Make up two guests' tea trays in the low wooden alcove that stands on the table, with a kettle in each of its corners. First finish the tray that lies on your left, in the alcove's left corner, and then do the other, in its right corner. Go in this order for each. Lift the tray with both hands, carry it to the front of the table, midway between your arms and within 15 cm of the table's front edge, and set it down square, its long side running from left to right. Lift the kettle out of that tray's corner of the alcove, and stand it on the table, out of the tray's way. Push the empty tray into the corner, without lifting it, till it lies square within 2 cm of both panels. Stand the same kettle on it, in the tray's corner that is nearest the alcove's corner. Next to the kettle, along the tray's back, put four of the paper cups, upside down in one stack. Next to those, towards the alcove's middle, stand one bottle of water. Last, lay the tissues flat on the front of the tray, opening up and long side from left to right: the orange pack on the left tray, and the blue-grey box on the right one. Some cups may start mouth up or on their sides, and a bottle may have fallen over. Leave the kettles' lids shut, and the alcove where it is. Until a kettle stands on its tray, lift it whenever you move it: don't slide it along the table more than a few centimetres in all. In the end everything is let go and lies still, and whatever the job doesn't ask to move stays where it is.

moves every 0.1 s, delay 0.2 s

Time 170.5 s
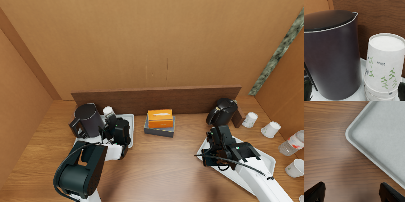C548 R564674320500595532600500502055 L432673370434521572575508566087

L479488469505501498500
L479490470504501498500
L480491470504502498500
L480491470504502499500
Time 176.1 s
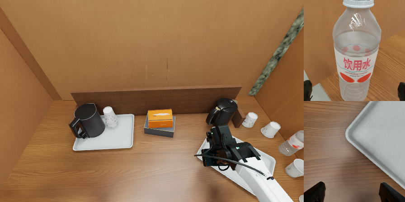C548 R564674320500595532600500502055 L339676262430526567568497573087

L492492505
L493492504
L493491505499501503500
L493491505499501503500
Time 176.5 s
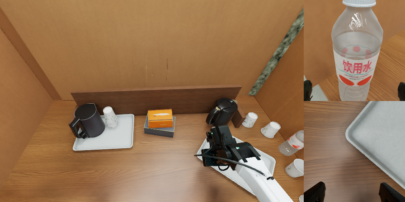C548 R564674320500595532600500502055 L339677263430527566568496573087

L495493504
L497495501
L498497500
L499498500
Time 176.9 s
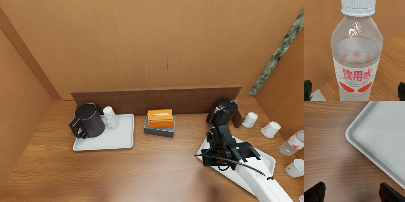C548 R564674320500595532600500502055 L337675264430526567569498573087

hold
hold
L491503509
L481506517
L476511523
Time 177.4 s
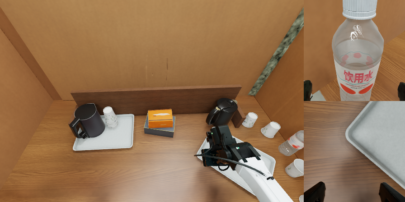C548 R564674320500595532600500502055 L336674264430525567569499573087

L475515523502499496500
L478513518502498496500
L480511514501497497500
L489507505501497498500
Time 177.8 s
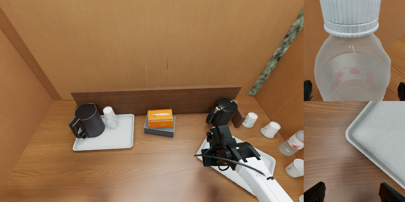C548 R564674320500595532600500502055 L328677273432524569571500571087

L496504499500497498500
L500503496500498498500
L501502496
L501502497
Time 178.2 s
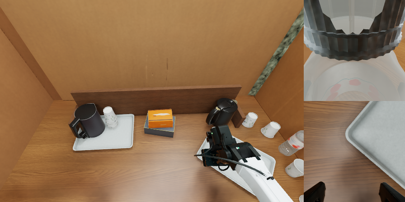C548 R564674320500595532600500502055 L325678275431525568570499572087

L501502497
L501502497500499499463
L501502497500499499463
L501502497500499499482
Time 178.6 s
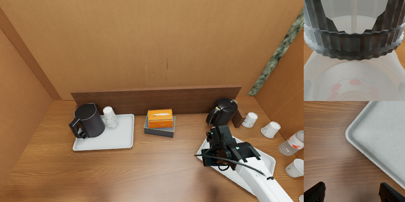C548 R564674320500595532600500502055 L325678275431525568570499572068

L501502498500499499488
L501502499500500499488
L501501500500500499488
L500484500500500501490
L500467500499500503490
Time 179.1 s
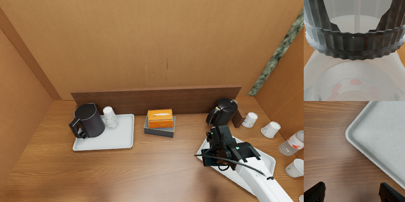C548 R564674320500595532600500502055 L325678275431525567569499572062

L500454500499500504490
L499443500499500507490
L497434503499501511490
L496424506499502514490
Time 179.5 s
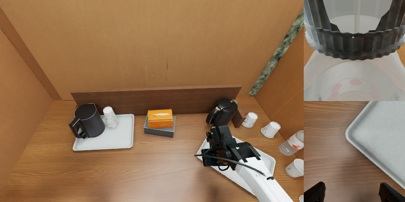C548 R564674320500595532600500502055 L327678275432531566568492573062

L494427506499503516490
L505437516499504516490
L517451527500504513490
L518460527501504510490
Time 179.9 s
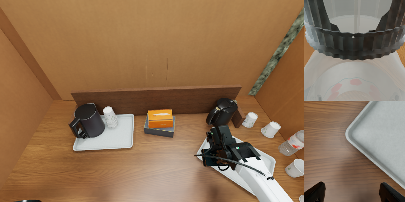C548 R564674320500595532600500502055 L327670274430533563565493576062

L520463530501504509490
L520463530501502510490
L524461534501501511490
L525460537501501512490
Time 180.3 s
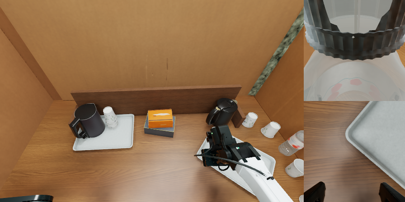C548 R564674320500595532600500502055 L334668283431534564566492575062

L524461536502501511490
L523464534502500510490
L522466532502499510490
L522466532502498511490
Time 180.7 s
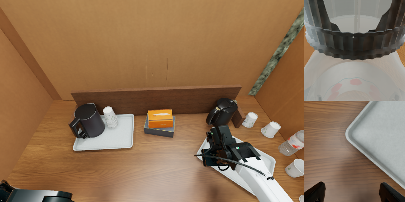C548 R564674320500595532600500502055 L344666295432534565567494574062

L522466531502498511490
L521466530503497511490
L521467529503497510490
L522469528504496510490
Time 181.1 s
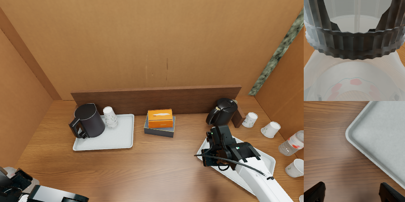C548 R564674320500595532600500502055 L353666306432535564567495574062

L523469526504496509490
L523471525504496508490
L522469524505495509490
L522469523505495509490
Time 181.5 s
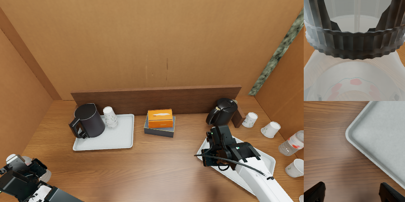C548 R564674320500595532600500502055 L362666315432536564567497574062

L523469522505494509490
L522468520506494509490
L522468519507494509490
L521468517507493508490
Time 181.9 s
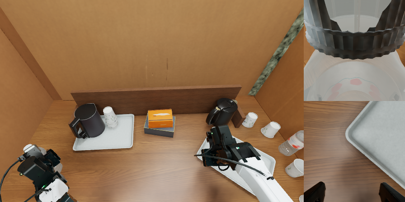C548 R564674320500595532600500502055 L372666325432536564568499573062

L521467518508493508490
L521464518509493508490
L520462519510492508490
L519459521511492507490
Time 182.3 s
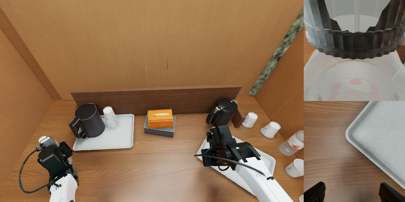C548 R564674320500595532600500502055 L383665333431536563568502573062

L519461522510492506490
L519464525509491506490
L520463526510491506490
L522462525511491505490
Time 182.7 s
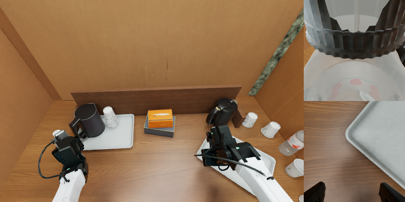C548 R564674320500595532600500502055 L395665341431537562568506573062

L523460522512491505490
L523459522513491505490
L525460521513491504490
L526462521513491503490
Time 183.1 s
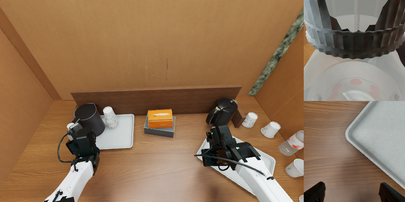C548 R564674320500595532600500502055 L407664349430536562569509572062

L526463521514490503490
L527463521514490503490
L527464521514490502490
L527465521514491502490
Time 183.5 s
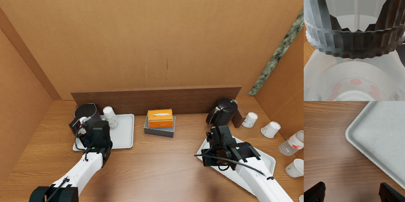C548 R564674320500595532600500502055 L419663356429535562568510572062

L527465521514491502490
L527465521514491502490
L527466522514491501490
L527466523514491501490
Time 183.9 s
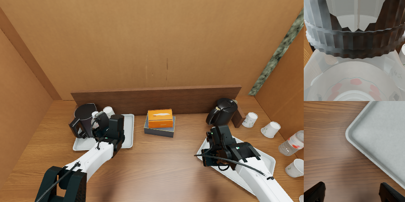C548 R564674320500595532600500502055 L430663363429534562568511572062

L527466524514491501490
L527466524515491501490
L526466526515491501490
L525467527515491501490
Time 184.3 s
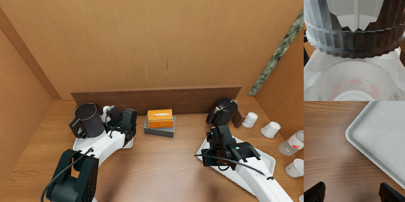C548 R564674320500595532600500502055 L441662370429534561568512573062

L522468529515492501490
L520468531515492502490
L506469534514492502490
L494471537514491502490
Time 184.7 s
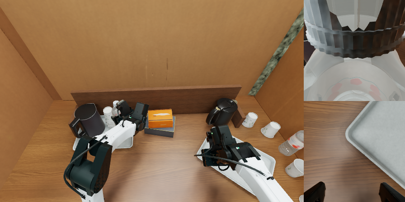C548 R564674320500595532600500502055 L451662380428534561567511573062

L487474538512492502490
L483476537511493503490
L482475526509493503490
L488482517508495504490
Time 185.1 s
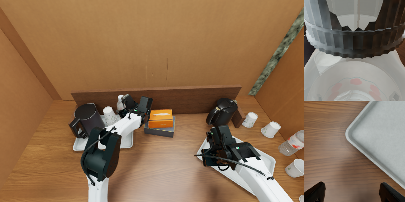C548 R564674320500595532600500502055 L454664394428532561566505575062

L494485513509496503490
L496486511508496503490
L494489505506495503490
L494488503508495502490
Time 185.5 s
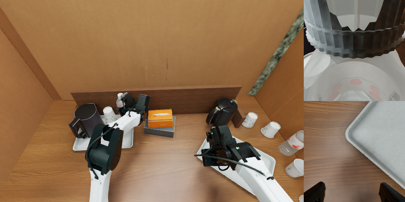C548 R564674320500595532600500502055 L453668399427531561566506575062

L493483502510495501490
L492483500509495502490
L491488497506495503490
L491490496505495503490
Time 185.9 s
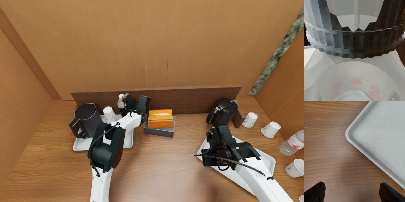C548 R564674320500595532600500502055 L453670400428530562566504575062

L491491497505494503490
L492489498506494503490
L492486498506494502490
L492483498507494502490
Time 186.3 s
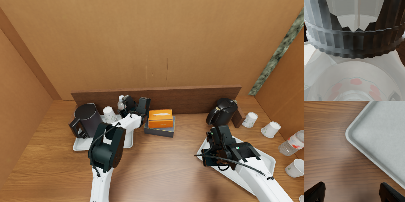C548 R564674320500595532600500502055 L453673399428531562566505575062

L492480498507494502490
L491480498507494502490
L492480498507495502490
L492481498507495502490
L492483497505495502490
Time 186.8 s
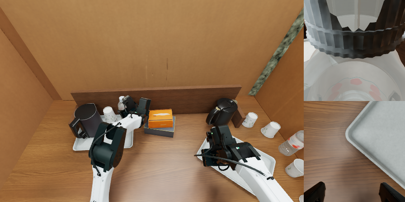C548 R564674320500595532600500502055 L453673400428530562566505575062

L493487496503496502490
L495488498503497501490
L497490499
L500491500
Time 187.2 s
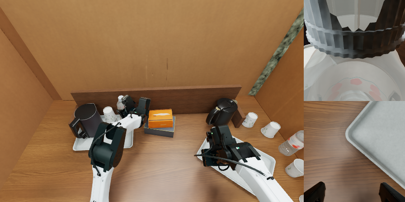C548 R564674320500595532600500502055 L451671399424526560563504578062

L501492501
L501493501
L501493501
L501493501
L501493501
L501495501
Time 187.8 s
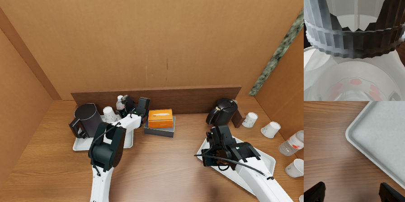C548 R564674320500595532600500502055 L451670399424526559562504578062

L501497501
hold
hold
hold
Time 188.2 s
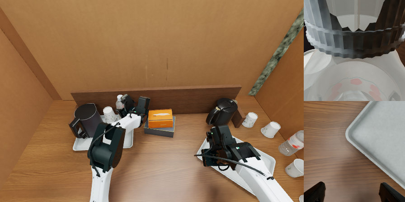C548 R564674320500595532600500502055 L451669399424526559562503578062

L497513501499501500490
L493523501498501500490
L492527500495501501490
L493538497491501502490
L496541498492501502490
L500541498492502502490
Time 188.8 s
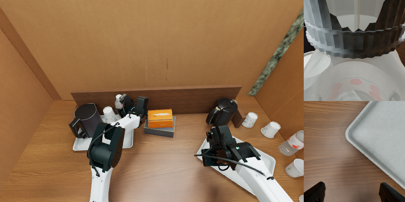C548 R564674320500595532600500502055 L449669400423524560561498579062

L500546497491502502490
L500550497490502503490
L500551497490502503490
L500550497489502503490
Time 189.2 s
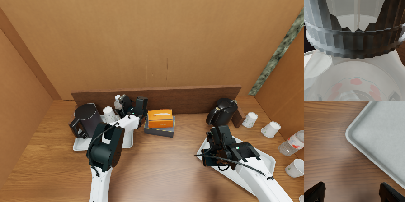C548 R564674320500595532600500502055 L449670400424523560561495579062

L502541498490502503490
L504531499492502502490
L504529499492502502490
L503529499493502502490
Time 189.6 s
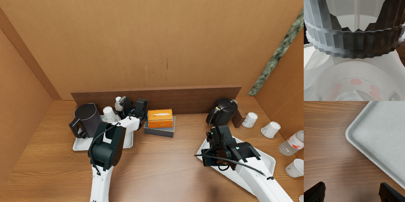C548 R564674320500595532600500502055 L449673400423523560561496579062

L503529499493502502527
L503529499492502502527
L504531499491502502516
L505534499490504501500
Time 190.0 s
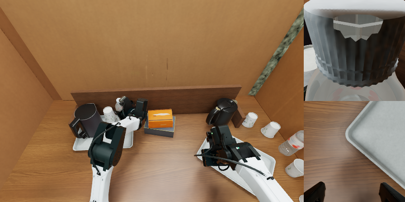C548 R564674320500595532600500502055 L448671400422521560560494580087

L505534500491504501500
L505533500491504501500
L504531500491504501500
L503523499493503500500
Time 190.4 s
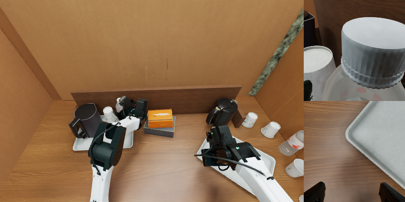C548 R564674320500595532600500502055 L448673400422522559560497580087

L501513498496502500500
L501506499
L500503499
hold
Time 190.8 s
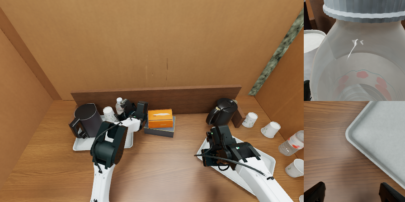C548 R564674320500595532600500502055 L449679400424525560562502579087

hold
hold
hold
R499500514502497500460 L510492492
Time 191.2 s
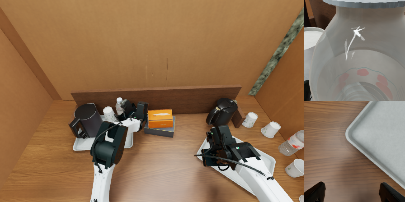C548 R564674320500595532600500502055 L449679400424525560562502578087

R497499529503494500460 L520486483501500500500
R498499527502494499467 L520483484503500499500
R497494530506488499485 L523474483507500497500
R495489536510483500500 L521467482508500496500
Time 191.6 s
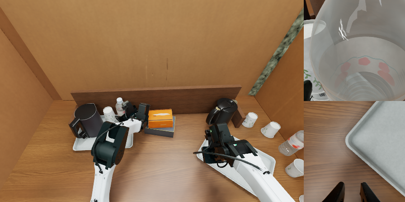C548 R564676325500595533600499504003 L453683396425528560564508577087

R494489542512478500500 L516465486508504491500
R492490542511475500500 L512467491507510486500
R492491540511473500500 L506473495505514483500
R491490540511472501500 L506477497503517482500
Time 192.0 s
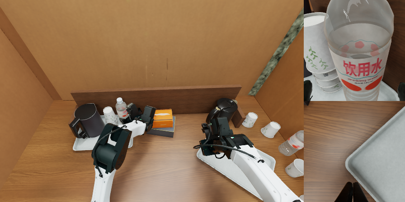C548 R563675338494590542598497520000 L458680391429531564568504573087

R490491539511471501500 L507482498500520483500
R489491539512470502500 L507484498499521484500
R489491537512470503500 L510483498500523484500
R489490536512470503500 L513483498501524485500
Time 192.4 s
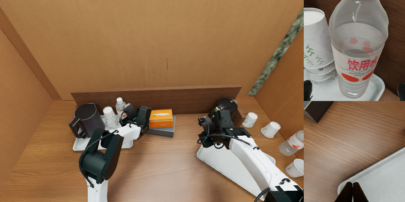C548 R562674350482586548590495543000 L460678389448542574579492560087

R488490535512470504500 L514482497501525486500
R488489535513470505500 L515483496501525487500
R488490533513470505500 L516482494503526488500
R488491532512470506500 L516481493504527489500
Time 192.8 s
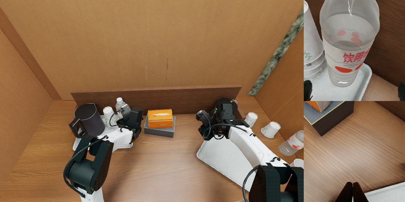C548 R561674360468581549578493562000 L463678387469549581588482544087

R488491531513470506500 L516481491505528491460
R488492529513471507500 L517481491505528492460
R487493528513471508500 L519481490506529494460
R486493527513471508500 L520481489508529495460
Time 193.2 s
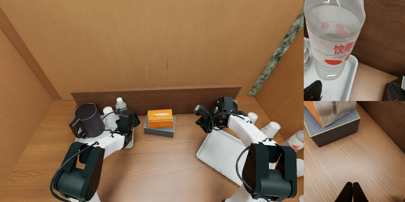C548 R560673370452575545559489580000 L465677385494550586593472523057

R483495526514471508500 L521483488509529498464
R480496524515471509500 L522486488509529500484
R474498520515471510500 L524492489508528503500
R468500516515471510500 L524497490508528505500
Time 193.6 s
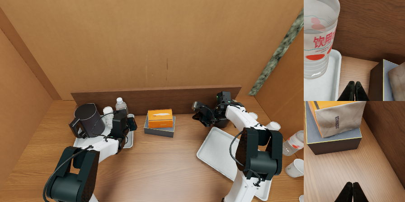C548 R557674379437568537537485592000 L470677381519546587594467497000

R468502511515472510500 L525501491508527508500
R466503507516471510500 L525507490507525511500
R467504504516473511500 L527501497508524514500
R469504504516474511500 L529491504510522516500
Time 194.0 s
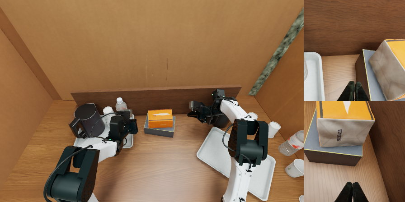C548 R549676385422559523510477597000 L477679378540542581591475468000

R477501503513481509500 L523484507509517511500
R477501503511487507500 L521483512510514510500
R478501502508492506500 L518488513509512509500
R477502500504494505500 L517493513508511509500
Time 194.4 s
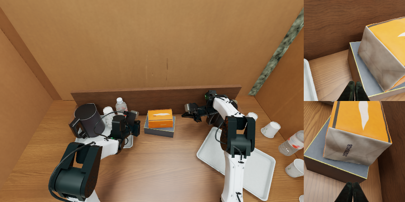C548 R543679385416553512494468594000 L481680379547544577588488453000

R480504500502496505500 L514494513506508506500
R484506500500498504500 L512492513505505503500
R488508499498499504500 L511492512504503501500
R489509497496500504500 L511491511503502500500
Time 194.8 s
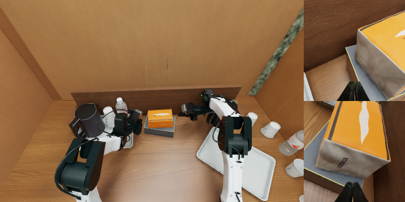C548 R537678387414550512489460591000 L484682382549545575584497447000

R489508497496500504500 L510490512503502499500
R489508496495500503500 L508489514504501499500
R489506496495500503500 L507489513504500499500
R491505495496500503500 L507488510504500499500
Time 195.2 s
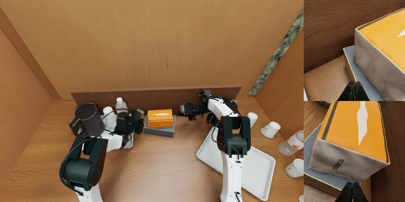C548 R536680388414550513489458590000 L486684384550546574584498445000

R493505495495500503500 L506486509504500499500
R494504494496500503500 L505484509504500499500
R494502495496500503500 L505484508504500499500
R494502495496499503500 L505485508504500499500
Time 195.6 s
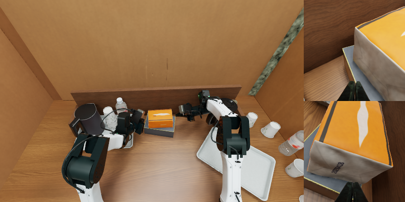C548 R535681388414550513490459591000 L487685385550546574583498445000

R495499496498499503500 L504485508504500499500
R497499498 L503488506
R499501498 L502492503
R499501498 L501495501
